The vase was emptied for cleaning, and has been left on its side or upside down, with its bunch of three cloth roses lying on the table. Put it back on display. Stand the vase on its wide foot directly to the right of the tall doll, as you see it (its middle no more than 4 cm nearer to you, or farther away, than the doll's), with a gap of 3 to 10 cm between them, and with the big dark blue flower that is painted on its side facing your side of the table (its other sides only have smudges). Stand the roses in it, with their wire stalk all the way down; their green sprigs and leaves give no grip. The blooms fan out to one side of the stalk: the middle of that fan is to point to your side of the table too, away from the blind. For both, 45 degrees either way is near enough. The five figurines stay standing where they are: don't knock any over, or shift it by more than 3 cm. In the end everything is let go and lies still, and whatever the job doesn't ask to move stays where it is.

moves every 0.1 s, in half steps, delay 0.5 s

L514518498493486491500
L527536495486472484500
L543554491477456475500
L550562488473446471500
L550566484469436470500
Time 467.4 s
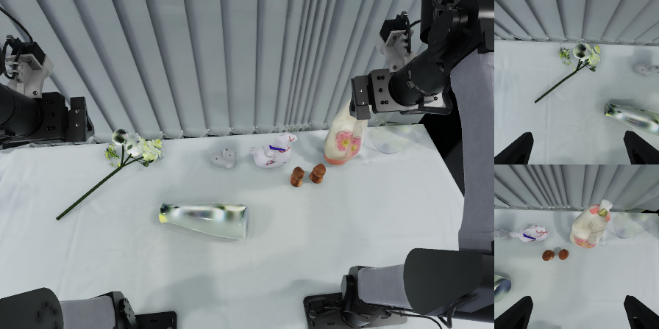C556 R555599347496588548599498510092 L419599332496588547599498512092

L551570480465432470500
L553570478463430471500
L556572475463428471500
L558570473461428471500
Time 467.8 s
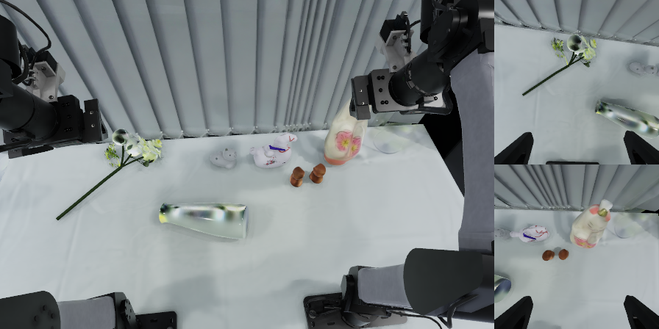C556 R555599347496588548599498510092 L426605332500592540596490525092

L560568473461428473500
L565568476463428471500
L571570477463430471500
L577572479464430469500
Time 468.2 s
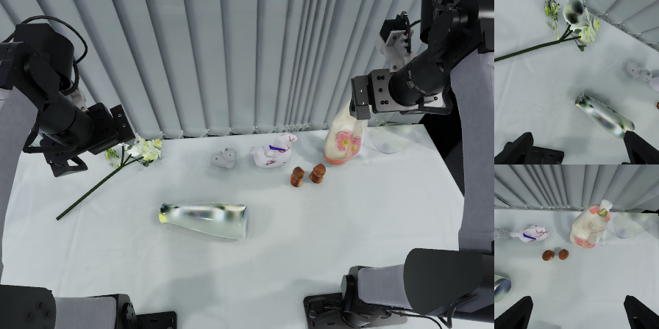C556 R555599347496588548599498510092 L436616331505597525583482553092

L578572486464430469500
L580578488465434471500
L578580488469438474500
L566576490476452481500
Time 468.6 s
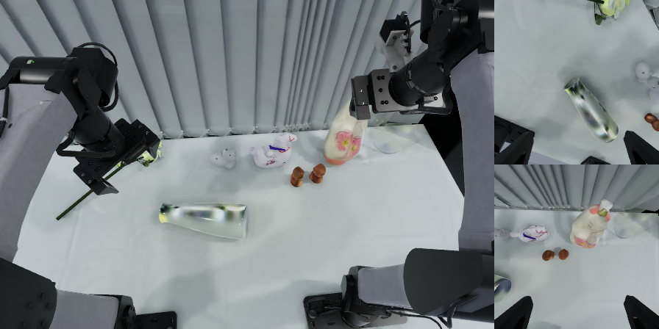C556 R555599347496588548599498510092 L445627328510599509560487579092

L553570495484464484500
L538556499491476489500
L529548497495486493500
L520528498495492495500
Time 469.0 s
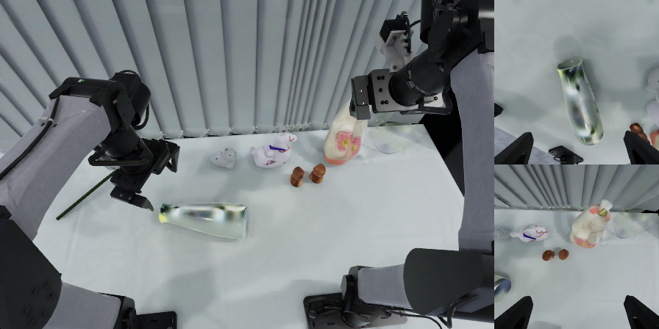C556 R555599347496588548599498510092 L456640326521598498533495594092

L512514498495496495500
L509506493494496497500
L506504487492498497500
L506504485490498499500
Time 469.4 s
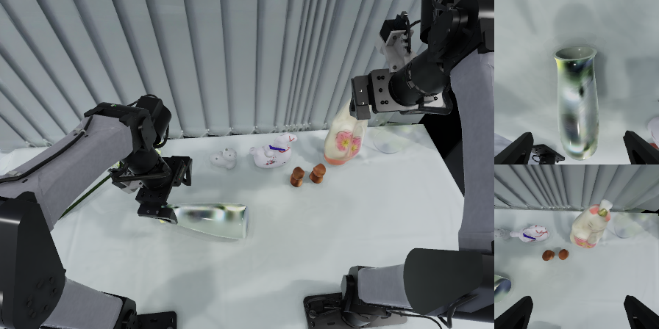C556 R555599347496588548599498510092 L462650325526596497520498598092

L504504482490498499500
L504504482490498499500
L502502484492500499500
L500502484492500499500
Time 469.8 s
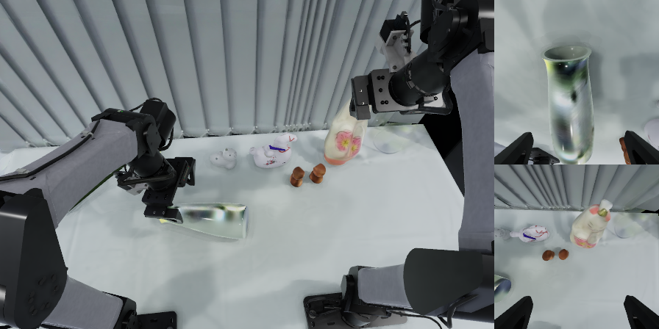C556 R555599347496588548599498510092 L463652327527596499518496598092

L500502486494500501500
L498502488
L499502492
hold
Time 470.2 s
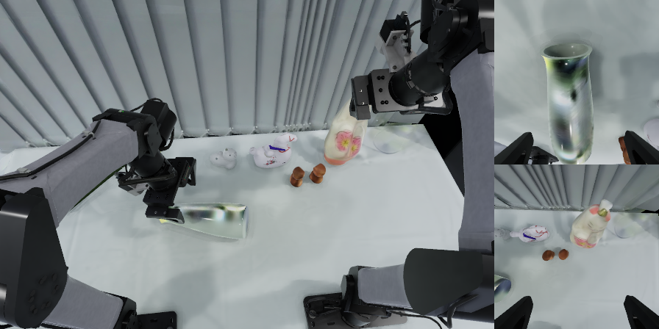C556 R555599347496588548599498510092 L464652327528596498518497598092

hold
hold
hold
L506524499
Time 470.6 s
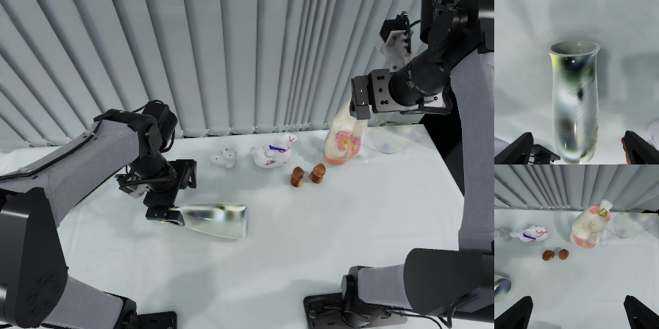C556 R555599347496588548599498510092 L464652325528596495518500598092

L514548498
L520560502
L524556517508498497500
L523542529513498496500
L519538527511498495500
L515528524510498497500
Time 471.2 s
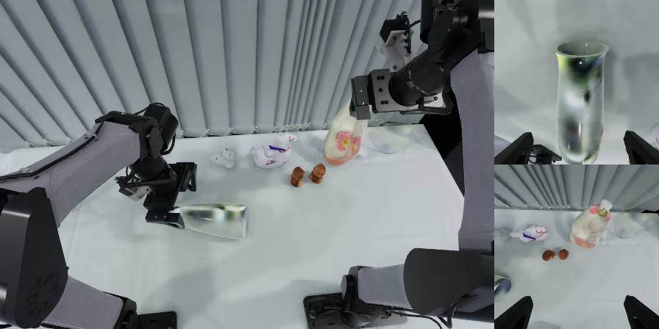C556 R555599347496588548599498510092 L464655322527596491518504598092

L513518524511498495500
L511508524511498495500
L509502523510500497500
L507500521508500497500
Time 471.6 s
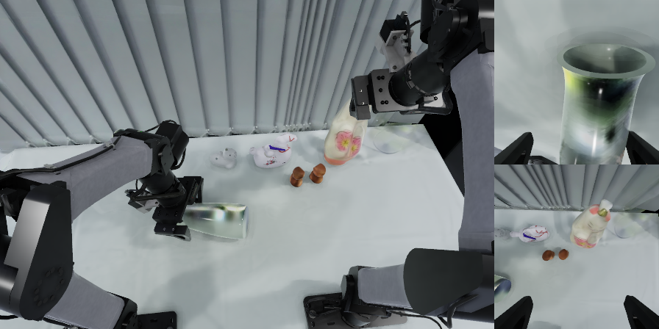C556 R555599347496588548599498510092 L467664321527596490518505598092

L507500521508500497500
L505500521508500497500
L506500519506500497500
L504498513
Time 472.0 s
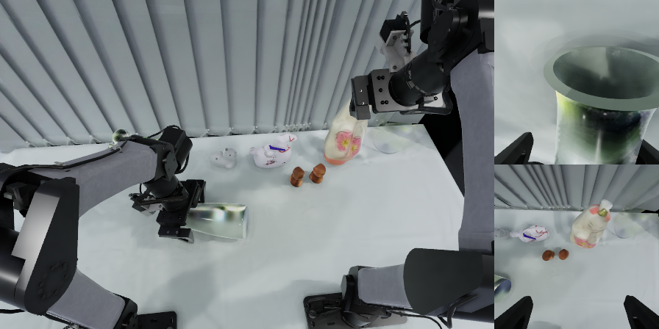C556 R555599347496588548599498510092 L467666321527596491518504598092

L503498508
L501496506502500498460
L501496504502500498460
L500496502502500500460
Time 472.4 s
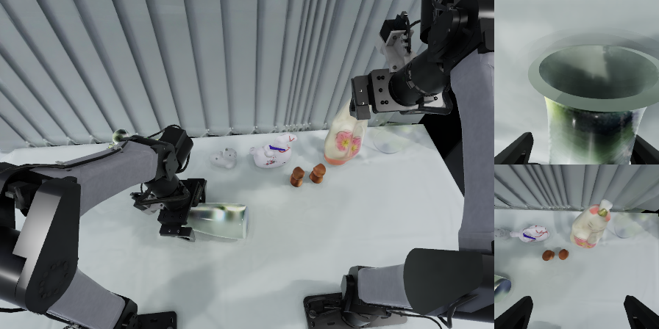C556 R555599347496588548599498510092 L468666323528596493518502598092

L500496502500500500460
L500496502500500500460
L500496502500500500460
L500486502
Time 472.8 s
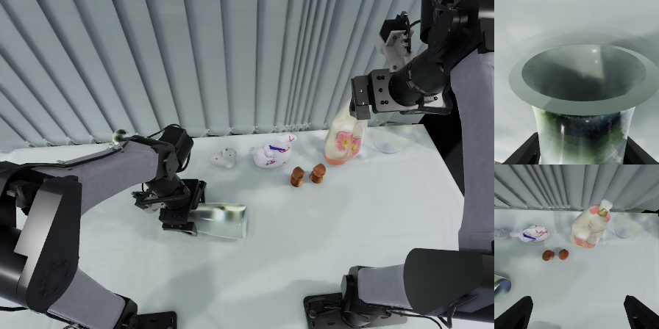C556 R555599347496588548599498510092 L468666323528596494518501598069

L500472502
L500448500
L502422500
L504398500
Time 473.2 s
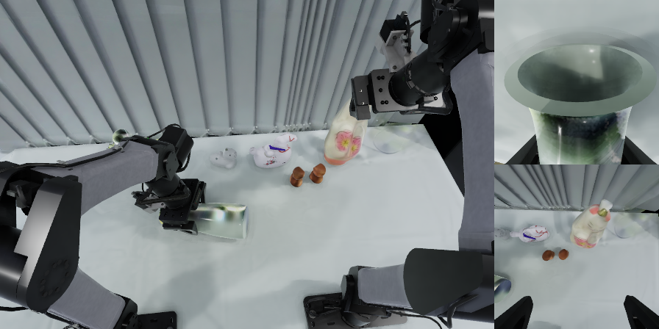C556 R555599347496588548599498510092 L468666323528596494518501598069

L502382496
L499406490
L496438483
L495468479
L496476483
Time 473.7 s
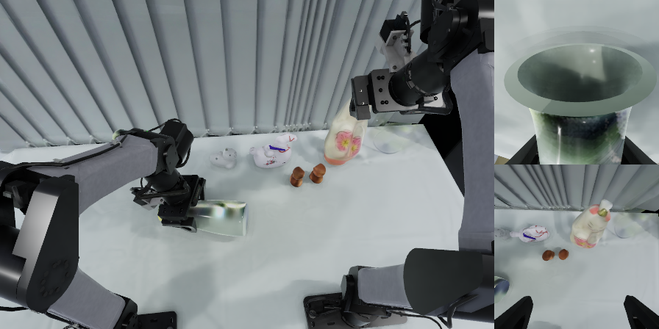C556 R555599347496588548599498510092 L468660325527596493518502598069

L499474492
L502476496504500497490
L504478502506500497490
L503488504
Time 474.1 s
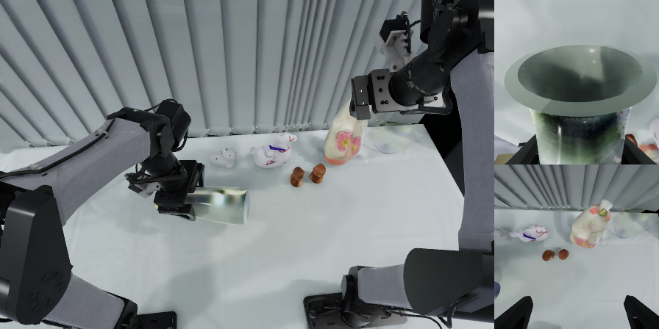C556 R555599347496588548599498510092 L469652325527596493517502598069

L504496502
hold
hold
L507496507510508501490
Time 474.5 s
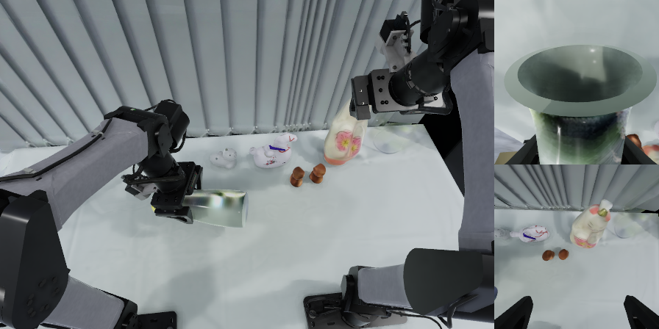C556 R555599347496588548599498510092 L468649323527596494517502598069

L513490512521516507490
L518484516533524510490
L521482523541532513490
L520484531545532514490
L518490534546532518490
L517492538548532518490
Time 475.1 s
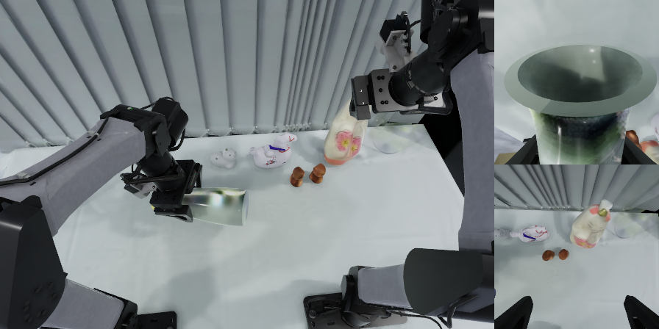C556 R555599347496588548599498510092 L469647323526596496520498598069

L517492538550532518490
L517492540552532519490
L519488543554532519490
L522484547556530519490
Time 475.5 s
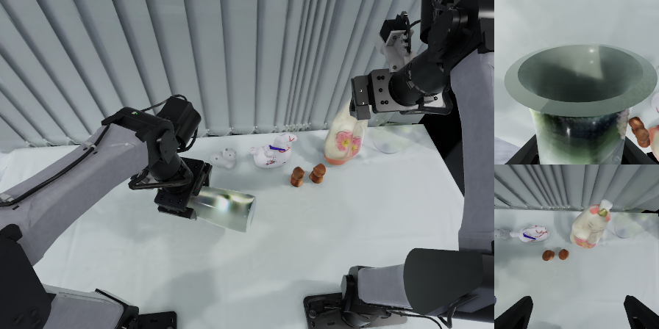C556 R555599347496588548599498510092 L473643323522597507534485593069

L524480551558530519490
L526476554558528517490
L526472554560528518490
L528468554563528516490
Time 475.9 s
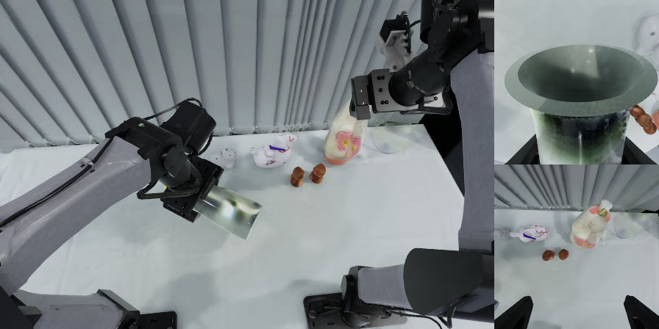C556 R555599347496588548599498510092 L477641324518596523554471579069

L530466554565528516490
L533462557565526514490
L535456557567524514490
L537452557567524512490
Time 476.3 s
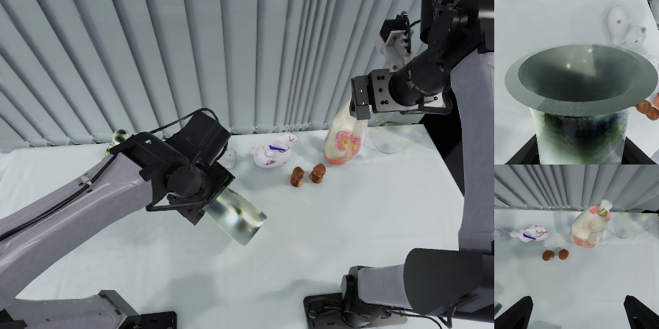C556 R555599347496588548599498510092 L480640325516592535567463564069

L539446555569524511490
L540444553569522511490
L542440552571522509490
L544436550571520509490
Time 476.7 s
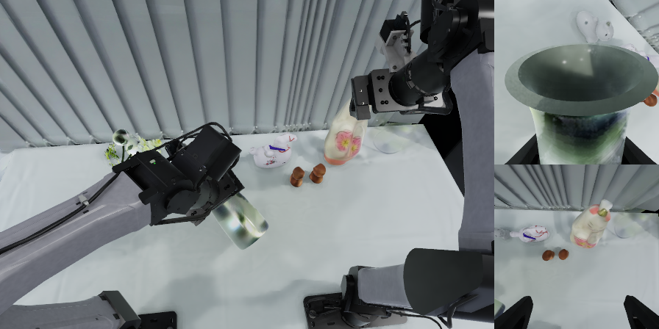C556 R555599347496588548599498510092 L484638326517585549581459543069

L544432548572520507490
L547428544574518505490
L547424542574518503490
L546422538574518503490
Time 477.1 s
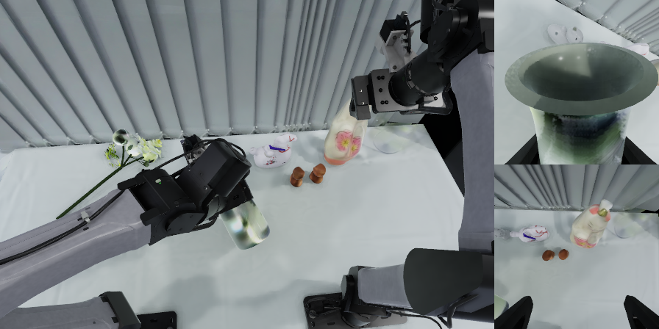C556 R555599347496588548599498510092 L489637326521576561590460519069

L546420536574516501490
L547418530575514499490
L547416526573514497490
L543418524569512494490
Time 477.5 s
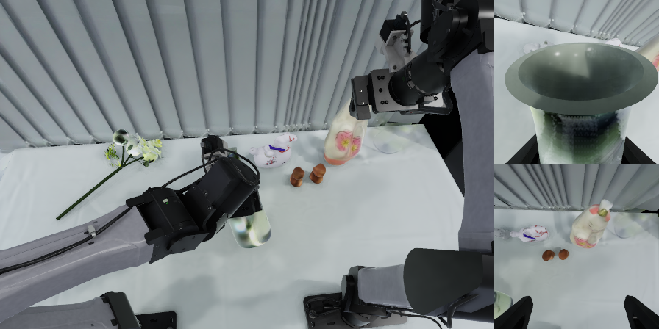C556 R555599347496588548599498510092 L494636327527565571594468493069

L539424523567510492490
L535436523563506492490
L534446518560504491490
L530458518554502489490
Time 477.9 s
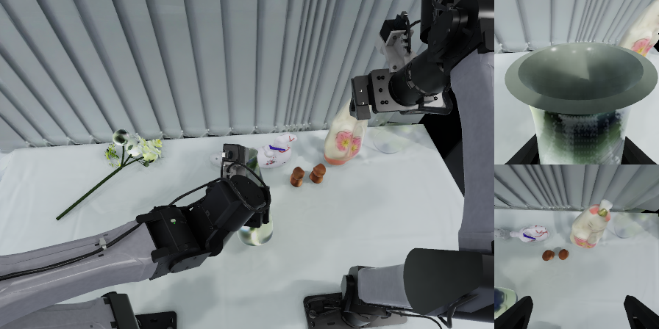C556 R555599347496588548599498510092 L501634326537550578593482467069

L524462517548500484490
L516472518543496479490
L512478518537492474490
L506466517534490472490
